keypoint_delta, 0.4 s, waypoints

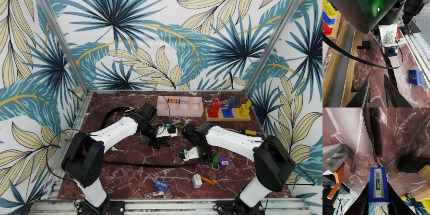R 225 798 323, 26 97 -1, 0 1 100, 30. L 41 729 377, 73 67 -12, -16 -1 -99, 29. Camera 865, 1 77 63, 100 -1 0

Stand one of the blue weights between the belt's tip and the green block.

R501511501500500532500499471 L500500500499499495501500504
